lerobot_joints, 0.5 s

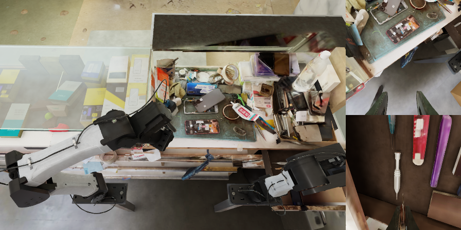R joints -77 85 33 -33 -20 13, 106 -507 -8, 36 0 -93, -93 -1 -36, 8. L joints -62 72 76 -62 -5 -28, 155 43 236, 32 -43 -85, -57 -80 19, 40. Camera -118 25 887, 47 0 -88, 1 -100 1
{"right_j1.pos": -76.8, "right_j2.pos": 84.6, "right_j3.pos": 33.0, "right_j4.pos": -33.0, "right_j5.pos": -20.4, "right_j6.pos": 13.3, "right_grip.pos": 9, "left_j1.pos": -62.4, "left_j2.pos": 72.3, "left_j3.pos": 76.1, "left_j4.pos": -61.9, "left_j5.pos": -4.9, "left_j6.pos": -28.5, "left_grip.pos": 43}

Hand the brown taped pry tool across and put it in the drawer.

{"right_j1.pos": -74.5, "right_j2.pos": 98.7, "right_j3.pos": 27.9, "right_j4.pos": -14.3, "right_j5.pos": -18.9, "right_j6.pos": 16.7, "right_grip.pos": 0, "left_j1.pos": -62.4, "left_j2.pos": 72.3, "left_j3.pos": 76.1, "left_j4.pos": -61.9, "left_j5.pos": -4.9, "left_j6.pos": -28.5, "left_grip.pos": 44}
